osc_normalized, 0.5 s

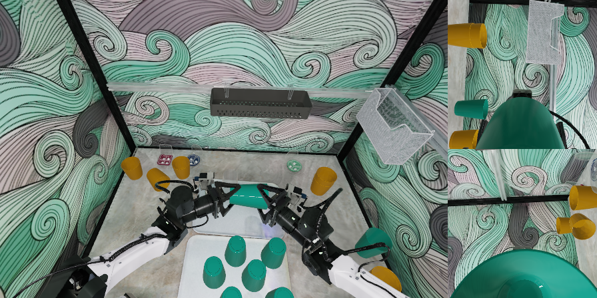R 317 -62 267, 72 69 -1, -1 0 -100, 80. L 319 12 268, 46 -89 -3, 3 -1 100, 64. Camera -46 39 852, 69 3 -72, 5 -100 1

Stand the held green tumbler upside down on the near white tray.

[-0.021, -0.070, -0.008, -0.001, 0.007, 0.002, -1.00, -0.014, 0.058, 0.005, 0.011, -0.017, -0.003, 0.49]
